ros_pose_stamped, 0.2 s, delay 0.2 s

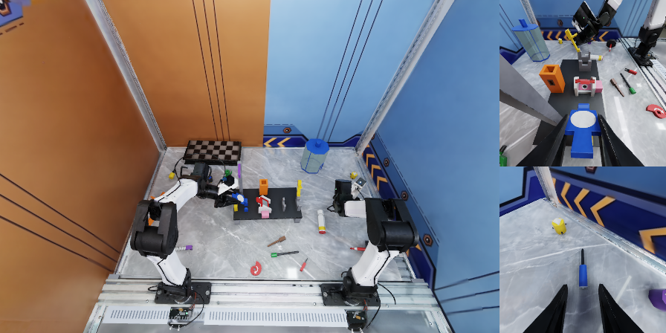R 400 -417 39, 56 -60 -57, -74 -67 -2, 42. L 324 113 149, 3 -90 -43, -100 -4 1, 40. Camera -131 52 897, 64 1 -77, 1 -100 -1
right_pose: {position: {x: 0.4000, y: -0.4167, z: 0.0389}, orientation: {x: 0.810, y: -0.363, z: 0.425, w: 0.179}}
right_gripper: {position: 0.0419}
left_pose: {position: {x: 0.3240, y: 0.1134, z: 0.1488}, orientation: {x: 0.610, y: -0.585, z: 0.381, w: 0.374}}
left_gripper: {position: 0.0397}

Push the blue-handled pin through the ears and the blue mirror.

right_pose: {position: {x: 0.4093, y: -0.4225, z: 0.0213}, orientation: {x: 0.821, y: -0.350, z: 0.415, w: 0.176}}
right_gripper: {position: 0.0421}
left_pose: {position: {x: 0.3241, y: 0.1134, z: 0.1488}, orientation: {x: 0.610, y: -0.585, z: 0.381, w: 0.374}}
left_gripper: {position: 0.0000}
